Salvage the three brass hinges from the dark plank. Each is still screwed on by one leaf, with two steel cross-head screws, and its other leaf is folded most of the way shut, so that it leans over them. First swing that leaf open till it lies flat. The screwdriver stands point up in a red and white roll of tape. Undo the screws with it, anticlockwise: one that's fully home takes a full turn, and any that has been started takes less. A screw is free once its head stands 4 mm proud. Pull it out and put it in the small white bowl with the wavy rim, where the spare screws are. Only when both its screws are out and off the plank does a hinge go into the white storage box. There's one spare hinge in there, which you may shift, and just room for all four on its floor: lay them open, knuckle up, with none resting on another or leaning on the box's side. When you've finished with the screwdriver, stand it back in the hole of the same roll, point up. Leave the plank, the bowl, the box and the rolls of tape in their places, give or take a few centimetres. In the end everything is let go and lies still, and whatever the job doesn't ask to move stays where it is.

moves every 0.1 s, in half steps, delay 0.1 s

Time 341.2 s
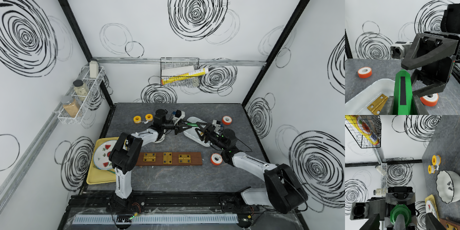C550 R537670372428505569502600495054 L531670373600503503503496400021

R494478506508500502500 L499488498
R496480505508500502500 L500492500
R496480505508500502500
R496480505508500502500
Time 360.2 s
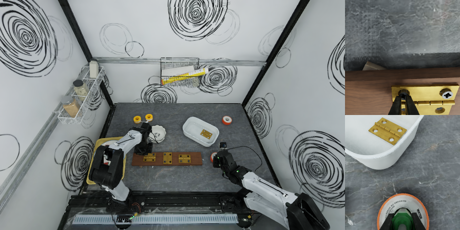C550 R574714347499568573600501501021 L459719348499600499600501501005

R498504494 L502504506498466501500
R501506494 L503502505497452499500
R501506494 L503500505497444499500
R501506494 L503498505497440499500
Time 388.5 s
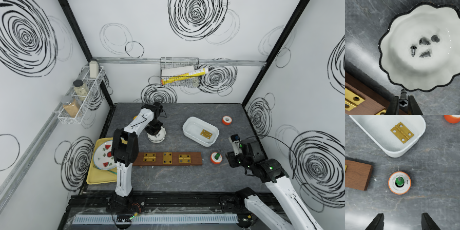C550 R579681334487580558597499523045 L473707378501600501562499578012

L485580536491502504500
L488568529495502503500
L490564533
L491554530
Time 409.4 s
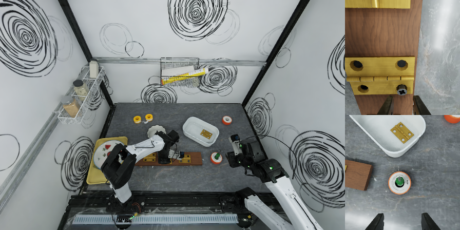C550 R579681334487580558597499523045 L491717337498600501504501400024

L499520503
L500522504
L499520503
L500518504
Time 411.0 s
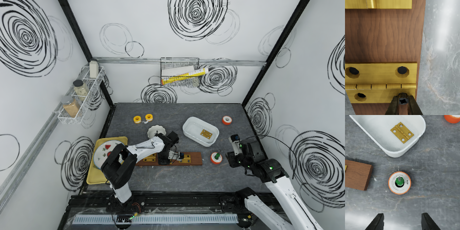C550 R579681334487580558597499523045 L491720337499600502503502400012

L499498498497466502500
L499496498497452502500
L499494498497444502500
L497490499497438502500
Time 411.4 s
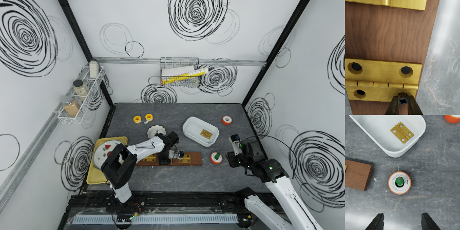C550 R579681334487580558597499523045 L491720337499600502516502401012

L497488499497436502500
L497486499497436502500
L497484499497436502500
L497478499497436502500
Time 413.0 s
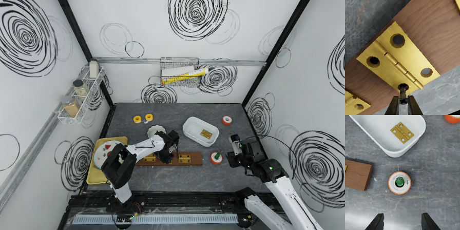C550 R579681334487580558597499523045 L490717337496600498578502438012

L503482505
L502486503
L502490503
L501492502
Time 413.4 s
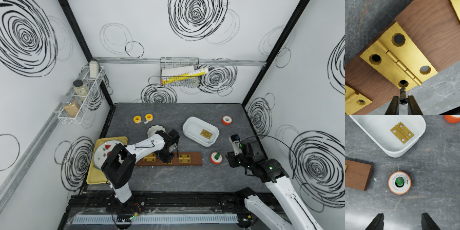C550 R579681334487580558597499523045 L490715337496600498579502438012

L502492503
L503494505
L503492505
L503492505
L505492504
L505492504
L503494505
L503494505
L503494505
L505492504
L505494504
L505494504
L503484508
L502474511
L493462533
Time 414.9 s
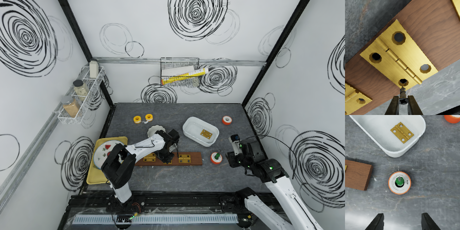C550 R579681334487580558597499523045 L490715337496600498579502439012

L485456550
L472464571
L463484576
L465504563493506504500
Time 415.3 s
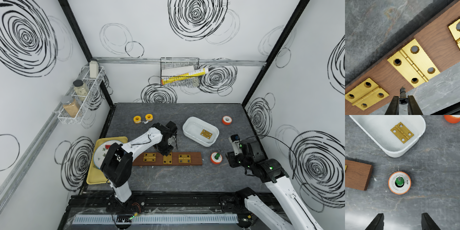C550 R579681334487580558597499523045 L489706347500600502581502441012

L466514562493508504500
L470512567495508503500
L472508568497508502500
L471508573497508502500
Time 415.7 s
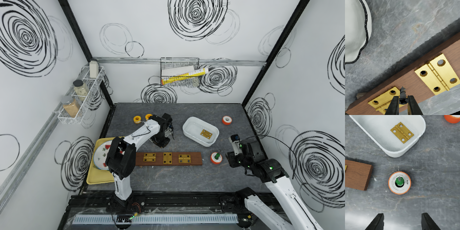C550 R579681334487580558597499523045 L484706358498600501581502441012

L468510573497508502500
L470512567497508502500
L468514568495506503500
L466516569495506503500
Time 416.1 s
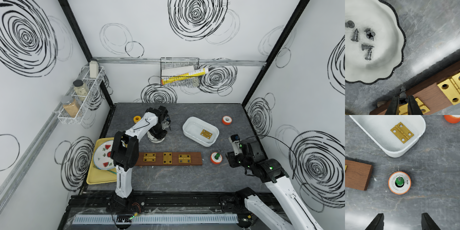C550 R579681334487580558597499523045 L479706371499600501581502441012

L470516564495506503500
L468532561494506502500
L469546558492506503500
L478544543492506503500
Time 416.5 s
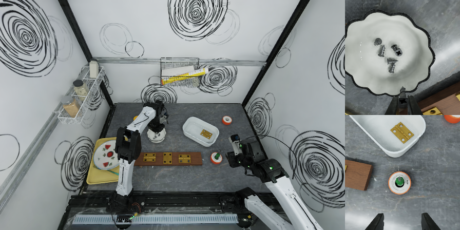C550 R579681334487580558597499523045 L475707382499600502581502441012

L481560536494506502500
L483572532494506502500
L486568533497506502500
L488562536
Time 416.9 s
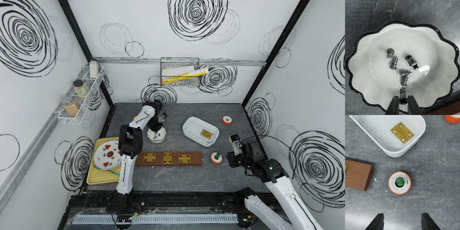C550 R579681334487580558597499523045 L472714388498600499580501440012

L493542526
L497524521
L496514517504502500514
L497514514503502498512
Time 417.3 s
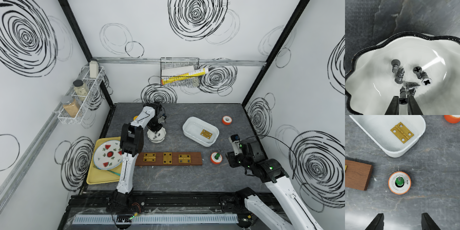C550 R579681334487580558597499523045 L471719390497600497579501439014

L496514512502502499507
L495514510
L497514509
L497514509
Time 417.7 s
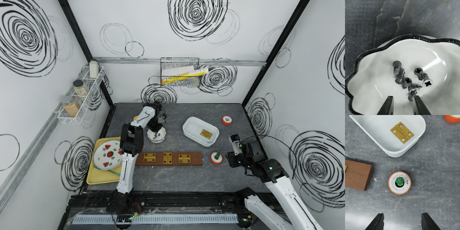C550 R579681334487580558597499523045 L471719390498600498579501439024

L498496504
L500480500
L513460480500496500500
L524444460500492500500
L540452441500484500500
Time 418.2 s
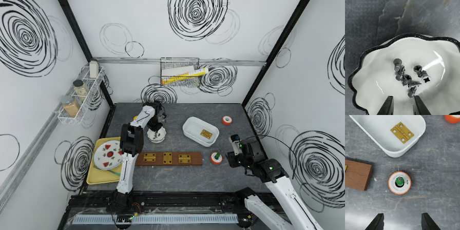C550 R579681334487580558597499523045 L471717390498600498580501440024

L558460427502478499500
L558478427502476499500
L558494434502472499500
L555502441504468500500
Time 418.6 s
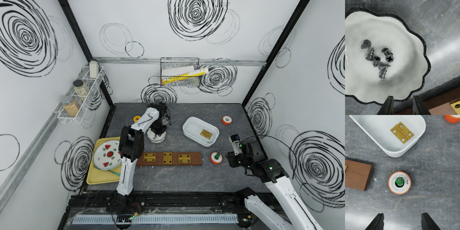C550 R579681334487580558597499523045 L480711379497600497584501446024

L554502446504468500500
L558496446506468498500
L560494445508466497500
L555494445508468497500
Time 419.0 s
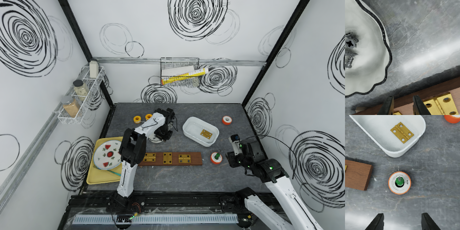C550 R579681334487580558597499523045 L488712368496600496591502458024

L556496443507466496500
L559496443507466496500
L554498444505466497500
L558500442505466497500
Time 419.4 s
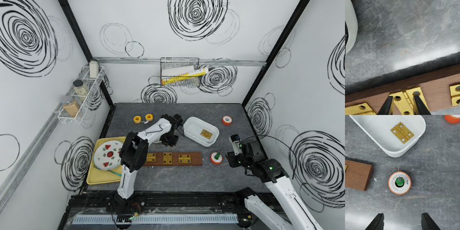C550 R579681334487580558597499523045 L497712358496600497595503470024

L558500439503466498500
L554500439502466496500
L548504445502468496500
L537508455502470496500
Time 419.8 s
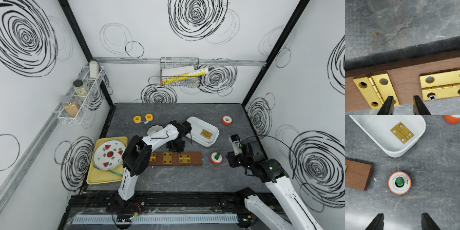C550 R579681334487580558597499523045 L507712348496600497598504483024

L531510463502474496500
L525510469502478496500
L521508474502482496500
L514504481503488498500
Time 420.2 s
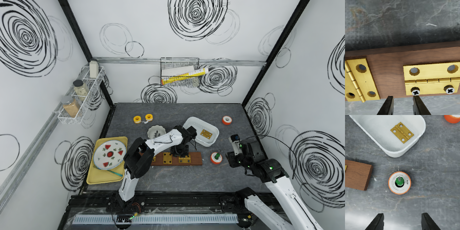C550 R579681334487580558597499523045 L512714342496600497600504494024

L510506486503490498500
L509508487503492498500
L507512486502492499500
L509512485502492499500
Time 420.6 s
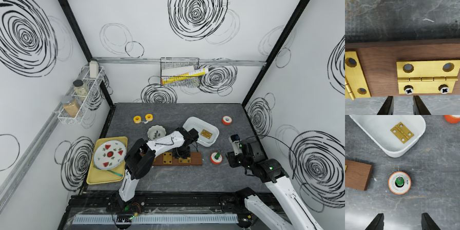C550 R579681334487580558597499523045 L514715340497600497600503499024

L509512485502494499500
L507514486
L503512491
L501510494
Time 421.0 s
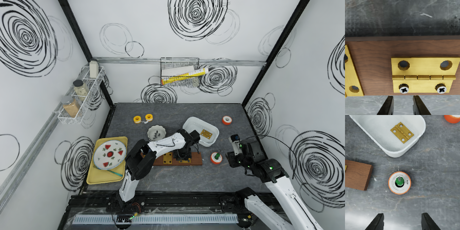C550 R579681334487580558597499523045 L515716339497600498600503502024

L500508496
L498508494
L497508495
L498508494
L498508494
L497508495
L498508494
L497508495
L497508495
L497508495
L498508494
L498508494
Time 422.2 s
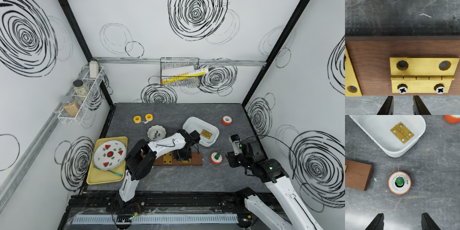C550 R579681334487580558597499523045 L516716339497600498600503503024

L498506494
L500506496
L500506496
L498504497
L497504495
L497504495
L498504494
L500504496
L498504497
L500504496
L500504496
L498506494
L497510495
L497516495
L500518496
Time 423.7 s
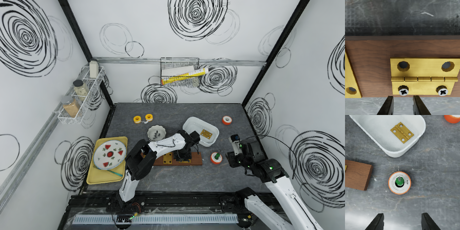C550 R579681334487580558597499523045 L515717338497600498600503503024

L501520497
L501522497
L501522497
L501520497
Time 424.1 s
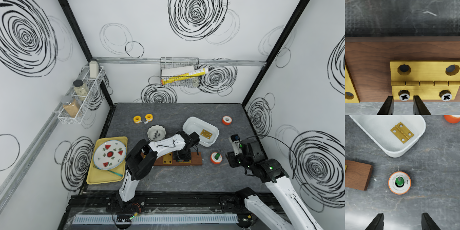C550 R579681334487580558597499523045 L515719338497600498600503503024

L501516497500500500495
L500516496500500500495
L498514494498500501495
L498512497498500501495
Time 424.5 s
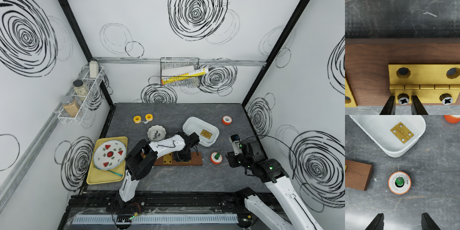C550 R579681334487580558597499523045 L515720338498600498600502503019

L500510496498500501495
L500510496498500501495
L500510496498500501495
L500510496498500501495
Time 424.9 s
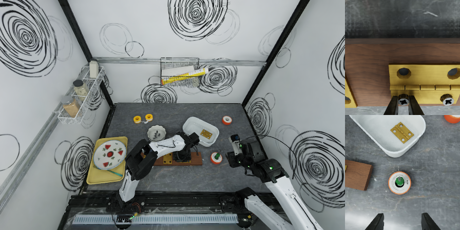C550 R579681334487580558597499523045 L515720338498600498600502503013

L498510497498500501495
L498510497498500501495
L498510497498500501495
L498504497498484501509
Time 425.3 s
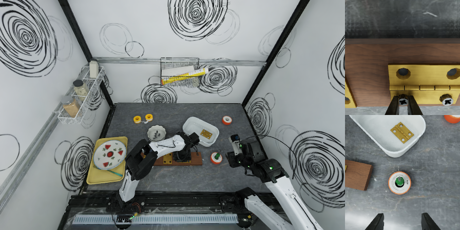C550 R579681334487580558597499523045 L516720338498600498600502503012

L498498497498466501500
L498494497498452501500
L498492497498446501500
L498490497498442501500
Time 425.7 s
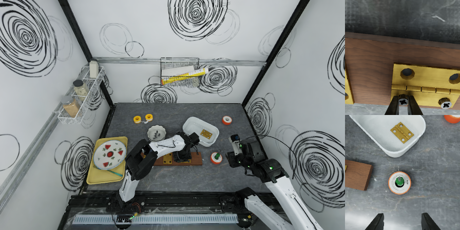C550 R579681334487580558597499523045 L515720338498600498598502518012

L498488497498442501500
L498484497498440501500
L498482497498440501500
L498478497499440503500
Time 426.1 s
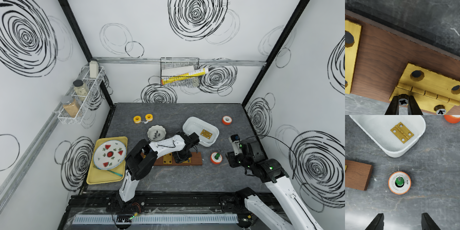C550 R579681334487580558597499523045 L515720338499600498590502544012

L500472496499440503500
L498466497498438501500
L498464497500438500500
L498468497500456500500
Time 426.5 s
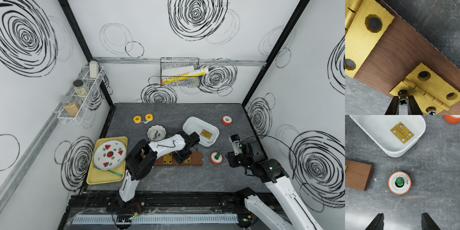C550 R579681334487580558597499523045 L515718338499600497573503568012

L498472497500474500500
L499474498500486500500
L499476498500494500500
L502476499
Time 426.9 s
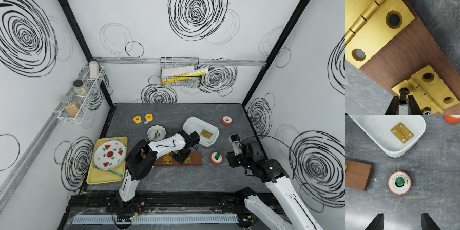C550 R579681334487580558597499523045 L515717337498600497562504578012

L502478499
L502478499
L501480497
L502480499
L502480499
L502480499
L502480499
L502480499
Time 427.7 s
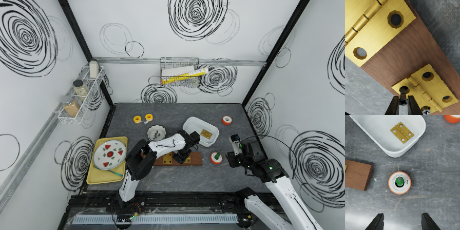C550 R579681334487580558597499523045 L515717337498600496561504579012

L500482500
L499488498
L499492498
L499492498
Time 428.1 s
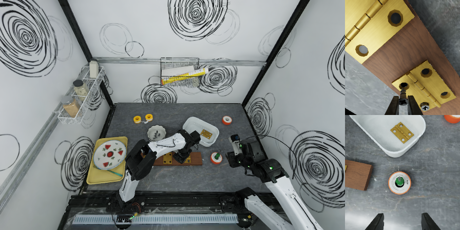C550 R579681334487580558597499523045 L515716337498600496561504579012

L500492500
L500492500
L500492500
L500492500
L500492500
L500492500
L500494500
hold
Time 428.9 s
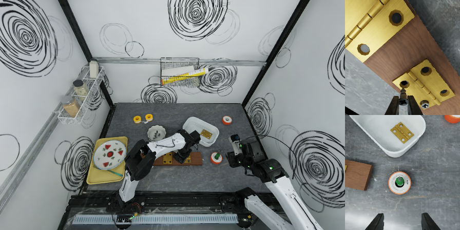C550 R579681334487580558597499523045 L515715337499600497562503579012

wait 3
L498492504
L494482506
L479468526
L460460545
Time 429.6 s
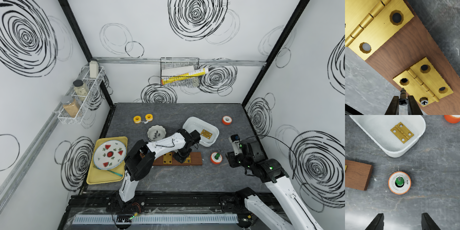C550 R579681334487580558597499523045 L515713337499600497562503579012

L443466563
L431478570
L435492561
L438498559499506503500
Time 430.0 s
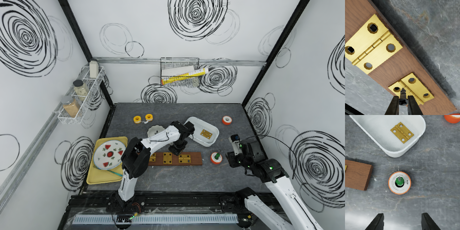C550 R579681334487580558597499523045 L508708347500600497559502581012

L440502562499508503500
L439504568499506503500
L437508572499506503500
L436518570496508505500
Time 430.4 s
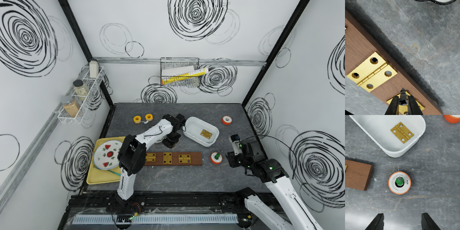C550 R579681334487580558597499523045 L499705357501600499559500581012

L436526567494508506500
L436534567493508507500
L433534567493508507500
L435532566494508506500
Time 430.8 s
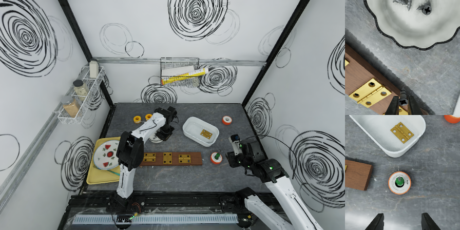C550 R579681334487580558597499523045 L490704368502600500559499581012

L437544564493508504500
L439556563493506504500
L452558547492506505500
L461576539492506505500
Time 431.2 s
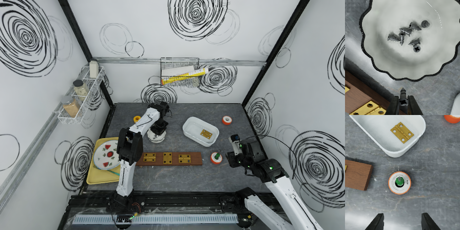C550 R579681334487580558597499523045 L480706378501600500559499581012

L466586539495506503500
L476574532497506502500
L476572530
L478570521495504503500
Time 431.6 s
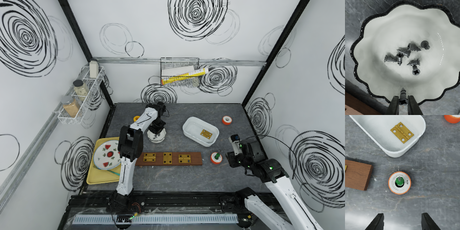C550 R579681334487580558597499523045 L477712382501600499561500580012

L483562514495502503500
L485558507493502504500
L486550504493502504514
L488546503495502503512
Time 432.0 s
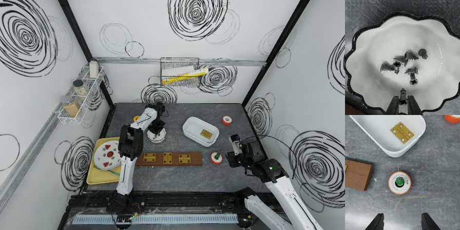C550 R579681334487580558597499523045 L476715384501600499561500579014

L488546503493500504507
L487546501493500504500
L487546501493500504500
L487546501493500504500
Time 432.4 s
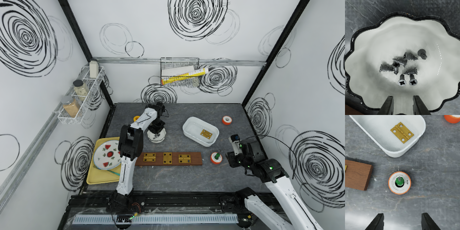C550 R579681334487580558597499523045 L476715385501600500561499579024

L489528498493500504500
L494510494493500504500
L509490477493506504500
L528468465495512503500
L547474451497522502500
L560478442499530503500
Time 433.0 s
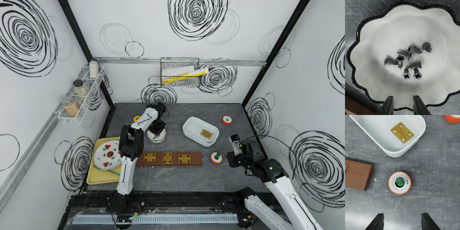C550 R579681334487580558597499523045 L478713381500600496564503577024

L559486443501532502500
L553502442499534503500
L551514443498534504500
L549518447499532503500
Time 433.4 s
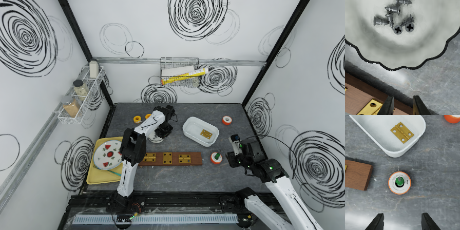C550 R579681334487580558597499523045 L489709372500600497575502566024

L556514450501534502500
L560510452503536501500
L557508456504534500500
L558510453504534500500
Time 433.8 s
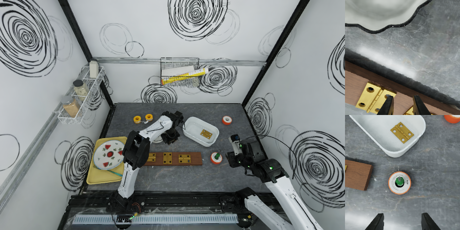C550 R579681334487580558597499523045 L499710362498600496586504551024

L558512450502534499500
L556510454502534499500
L558512453502534499500
L560512452502534499500
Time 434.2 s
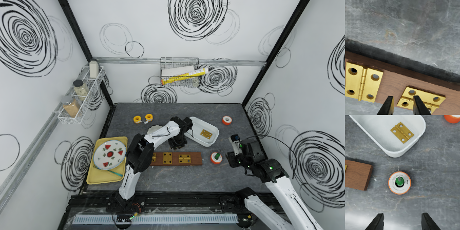C550 R579681334487580558597499523045 L509710353498600496594504535024

L560512452502534499500
L557518459502532499500
L549522469502528499500
L542526480502522499500
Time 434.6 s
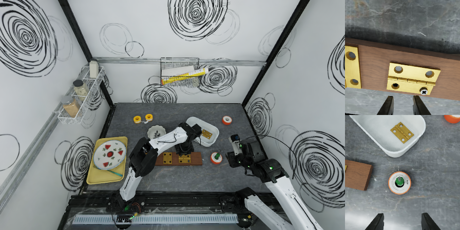C550 R579681334487580558597499523045 L518710343497600497598503518024

L536528489502520499500
L533530493502516499500
L523532499500512500500
L520536501501510502500
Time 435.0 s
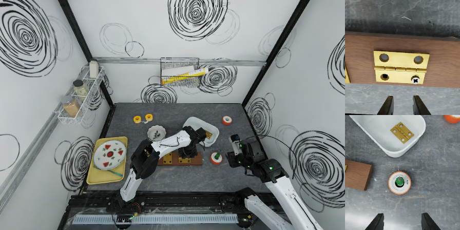C550 R579681334487580558597499523045 L523710339498600498600502509024

L518540503499510503500
L520544501499510503500
L521544499499510503500
L521544499499510503500
